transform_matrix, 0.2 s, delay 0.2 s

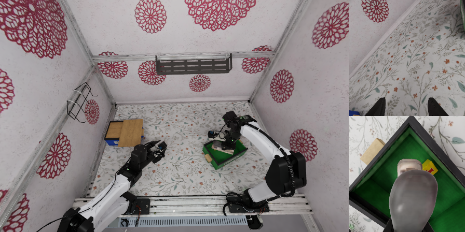R 271 -217 129, 3 12 -99, 94 -34 -1, 26. L 273 139 159, 75 -54 -38, -66 -58 -47, 52. Camera -115 52 888, 64 1 -77, -2 -100 -3
right matrix: 0.342 0.939 0.029 0.271 0.931 -0.343 0.122 -0.217 0.124 -0.014 -0.992 0.129; gripper: 0.026
left matrix: -0.034 -0.662 0.749 0.273 -0.603 -0.584 -0.543 0.139 0.797 -0.470 -0.380 0.159; gripper: 0.052

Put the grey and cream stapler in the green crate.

right matrix: 0.446 0.893 0.061 0.272 0.884 -0.450 0.125 -0.207 0.139 -0.002 -0.990 0.080; gripper: 0.015
left matrix: -0.033 -0.663 0.748 0.273 -0.604 -0.584 -0.543 0.139 0.797 -0.470 -0.381 0.159
